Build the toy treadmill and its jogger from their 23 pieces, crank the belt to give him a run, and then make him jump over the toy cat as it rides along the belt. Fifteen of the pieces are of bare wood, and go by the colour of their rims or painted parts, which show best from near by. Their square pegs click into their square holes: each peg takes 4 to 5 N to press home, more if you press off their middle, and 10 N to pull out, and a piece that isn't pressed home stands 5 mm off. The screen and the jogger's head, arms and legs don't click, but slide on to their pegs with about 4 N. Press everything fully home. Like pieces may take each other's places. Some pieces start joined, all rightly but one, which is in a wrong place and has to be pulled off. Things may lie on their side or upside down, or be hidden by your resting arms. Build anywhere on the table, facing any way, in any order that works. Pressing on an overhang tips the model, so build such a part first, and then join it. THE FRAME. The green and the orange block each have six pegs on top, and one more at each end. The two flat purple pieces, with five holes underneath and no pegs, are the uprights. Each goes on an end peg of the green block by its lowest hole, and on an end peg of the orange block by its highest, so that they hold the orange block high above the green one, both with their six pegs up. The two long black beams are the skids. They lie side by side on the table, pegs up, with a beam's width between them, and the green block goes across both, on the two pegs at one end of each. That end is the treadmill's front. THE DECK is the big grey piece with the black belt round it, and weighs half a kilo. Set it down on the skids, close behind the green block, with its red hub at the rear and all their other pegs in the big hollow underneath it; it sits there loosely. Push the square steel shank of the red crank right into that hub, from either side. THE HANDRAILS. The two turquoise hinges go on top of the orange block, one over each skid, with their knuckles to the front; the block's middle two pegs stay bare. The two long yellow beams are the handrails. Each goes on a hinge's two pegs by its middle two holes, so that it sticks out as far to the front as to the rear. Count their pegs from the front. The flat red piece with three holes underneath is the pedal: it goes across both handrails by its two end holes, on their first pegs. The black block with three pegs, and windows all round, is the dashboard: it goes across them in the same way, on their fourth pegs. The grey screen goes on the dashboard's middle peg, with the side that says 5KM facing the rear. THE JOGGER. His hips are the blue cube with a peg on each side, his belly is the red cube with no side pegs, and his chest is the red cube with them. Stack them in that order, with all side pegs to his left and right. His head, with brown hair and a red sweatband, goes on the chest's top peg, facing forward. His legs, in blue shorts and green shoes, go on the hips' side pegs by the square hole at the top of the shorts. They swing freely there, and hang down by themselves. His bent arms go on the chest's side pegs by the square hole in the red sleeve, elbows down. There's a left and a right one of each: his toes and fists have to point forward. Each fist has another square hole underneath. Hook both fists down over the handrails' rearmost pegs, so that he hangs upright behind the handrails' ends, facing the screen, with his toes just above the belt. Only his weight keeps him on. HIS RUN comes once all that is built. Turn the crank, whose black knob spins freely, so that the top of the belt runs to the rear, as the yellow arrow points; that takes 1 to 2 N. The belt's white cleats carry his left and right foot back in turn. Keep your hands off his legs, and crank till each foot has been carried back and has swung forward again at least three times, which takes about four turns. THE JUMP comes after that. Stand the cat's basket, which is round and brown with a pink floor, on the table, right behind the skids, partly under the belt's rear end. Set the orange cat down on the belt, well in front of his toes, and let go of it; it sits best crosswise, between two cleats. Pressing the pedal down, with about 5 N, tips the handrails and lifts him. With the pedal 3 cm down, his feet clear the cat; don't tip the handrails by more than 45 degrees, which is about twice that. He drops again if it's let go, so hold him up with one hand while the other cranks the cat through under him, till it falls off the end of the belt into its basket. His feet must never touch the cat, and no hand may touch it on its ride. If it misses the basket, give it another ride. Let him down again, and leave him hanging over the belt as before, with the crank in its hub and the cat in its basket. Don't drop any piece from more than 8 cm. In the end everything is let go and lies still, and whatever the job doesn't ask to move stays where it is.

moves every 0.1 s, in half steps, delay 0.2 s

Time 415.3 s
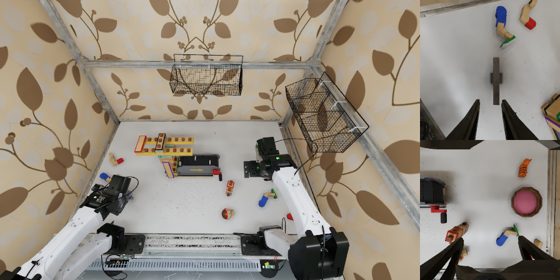C551 R549675341501591540600499500093 L394698320470585543546474585038

L494502505507498505500
L492504501505498503500
L492504501
L490504500
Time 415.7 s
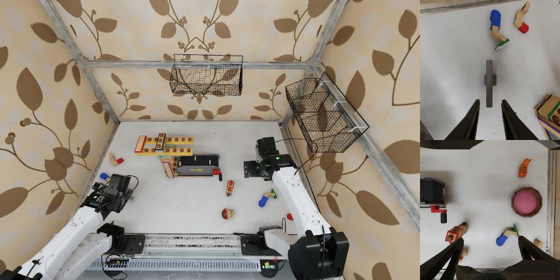C551 R549675341501591540600499500093 L395697323470584546545470584038

L493504500
L491504499
L491504499
L491504499
L491504499
L491506499
L491504499
L493502500
L494500501
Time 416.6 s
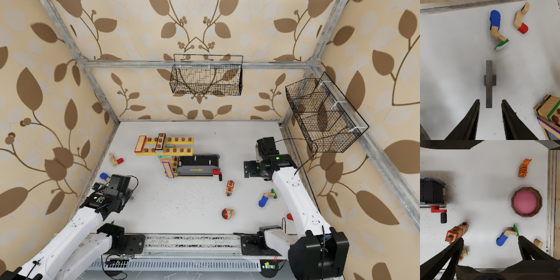C551 R549675341501591540600499500093 L395698323470583547545469584038

L494500501
L494500501
L494500501
L496500499
L494500498
L494500498
L496500499
L496502499
L486520510
L480534518
L477544523
L487538528
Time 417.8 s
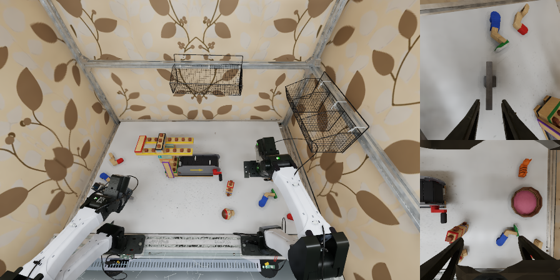C551 R549675341501591540600499500093 L392700323468583546544469585038

L495526531506504499500
L498518530508506499500
L499514526508504499500
L498514520506504499500
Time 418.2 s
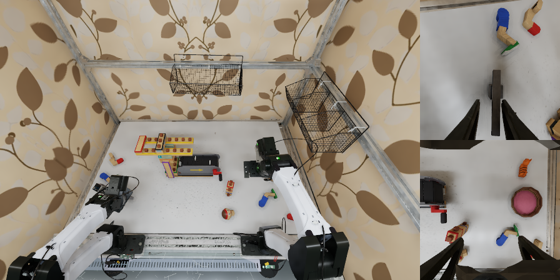C551 R549675341501591540600499500093 L390706326467583545544472585038

L499514519
L498516516
L498516516
L499512512
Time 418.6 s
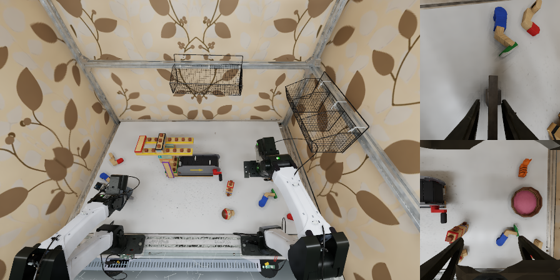C551 R549675341501591540600499500093 L389708328467583545544471585038

L500506510
L503502507
L505502503504502498462
L504504501501502498462
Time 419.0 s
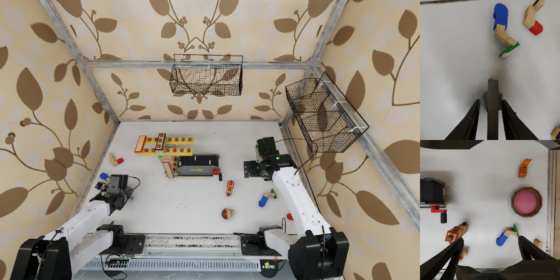C551 R549675341501591540600499500093 L388709329467583546545471585038

L503504500501502498486
L503504500501502498490
L503504500501502498490
L503504500501500498490
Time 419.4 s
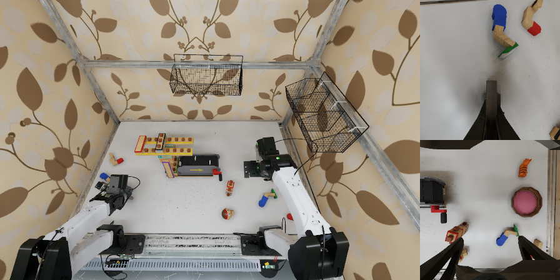C551 R549675341501591540600499500093 L388709330467582547545470584011

L504504498
L504504498
L504504498
L501504498
L501504498
L501504498
L504504498
L504504498
L502504497
L502504497
L502504497
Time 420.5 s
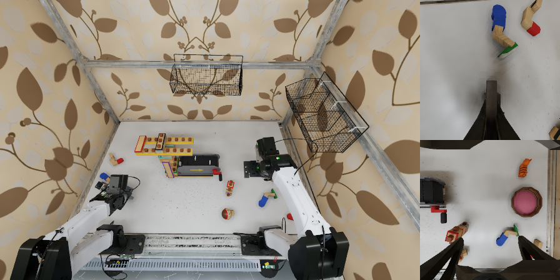C551 R549675341501591540600499500093 L388709330467582547544469584011

L502504497
L501504496
L501504496
L501504496
L502504497
L502504497
L502504497
L501504496
L501504496
L501504496
L501504496
L502504497
L502504497
L502504497
R478502517508490503500 L500476497
R456506535517482507500 L500448497
R409508558531464512500 L504410501497504500490
R369510574542450517500 L509382509498506499490
R336498575553440523500 L527360507494526498490
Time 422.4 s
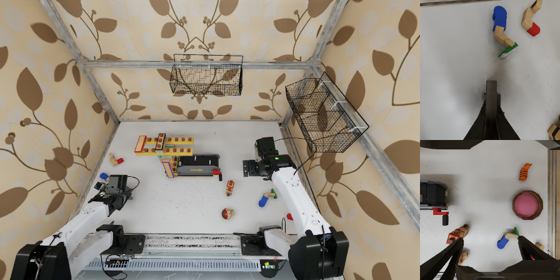C551 R545676344497589545600501505093 L389704329468582547544469584011

R323484573559436527500 L547356496487544501490
R314468551564434531500 L564350482484560501490
R308454535566432535500 L572350471482568502490
R310442505567432538500 L575354475483570503490
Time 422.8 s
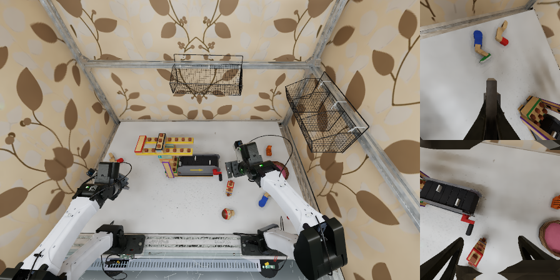C551 R524679351475578557594506533093 L393682334474581553553466577011

R314432483567432540500 L575358485483572503490
R324422454567432543500 L578372514485570504490
R333416430565432546500 L582384536487568505490
R387426449551452536500 L590400567489566505490
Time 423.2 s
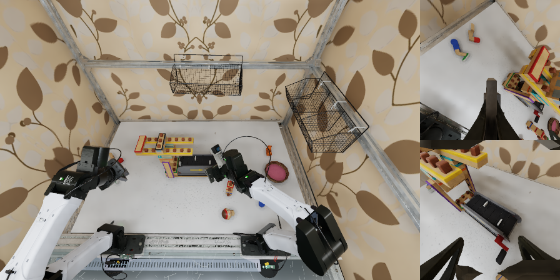C551 R492676349440553560573507568093 L406652335495581559578466553011

R436438476536472526500 L593408586495562504490
R472452497523490516500 L598428604499558502490
R486472500515494510500 L603438610503556500490
R491486499508496506500 L606460610506554499490
